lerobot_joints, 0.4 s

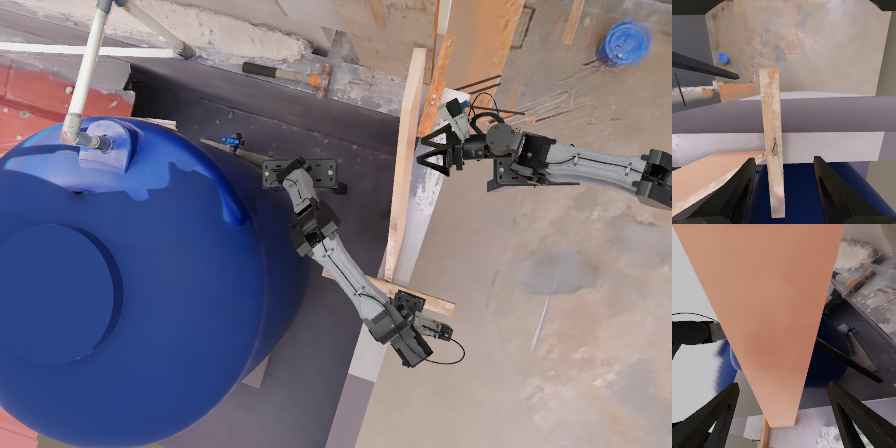R joints 73 37 9 18 -18 53, 35 -23 184, -1 99 -16, 57 -12 -82, 92. L joints -142 125 116 -71 -6 -34, -354 9 127, -7 -19 -98, -95 30 1, 62. Camera -122 -3 1400, -1 15 -99, 0 -99 -15
{"right_j1.pos": 72.7, "right_j2.pos": 36.9, "right_j3.pos": 9.2, "right_j4.pos": 18.2, "right_j5.pos": -17.9, "right_j6.pos": 52.7, "right_grip.pos": 99, "left_j1.pos": -141.9, "left_j2.pos": 124.6, "left_j3.pos": 116.4, "left_j4.pos": -71.5, "left_j5.pos": -6.0, "left_j6.pos": -33.8, "left_grip.pos": 67}

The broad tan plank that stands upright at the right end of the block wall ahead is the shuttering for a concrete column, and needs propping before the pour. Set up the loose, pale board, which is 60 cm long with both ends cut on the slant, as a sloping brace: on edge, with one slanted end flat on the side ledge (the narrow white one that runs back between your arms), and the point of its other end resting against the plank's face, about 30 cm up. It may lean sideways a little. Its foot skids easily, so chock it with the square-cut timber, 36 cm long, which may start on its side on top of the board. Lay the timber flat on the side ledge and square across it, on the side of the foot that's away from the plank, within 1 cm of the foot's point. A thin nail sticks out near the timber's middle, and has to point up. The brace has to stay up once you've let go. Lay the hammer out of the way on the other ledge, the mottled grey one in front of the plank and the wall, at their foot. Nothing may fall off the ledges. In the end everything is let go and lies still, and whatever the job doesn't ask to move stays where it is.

{"right_j1.pos": 65.2, "right_j2.pos": 28.4, "right_j3.pos": 10.7, "right_j4.pos": 9.0, "right_j5.pos": -27.2, "right_j6.pos": 50.3, "right_grip.pos": 100, "left_j1.pos": -141.9, "left_j2.pos": 124.6, "left_j3.pos": 116.4, "left_j4.pos": -71.5, "left_j5.pos": -6.0, "left_j6.pos": -33.8, "left_grip.pos": 67}
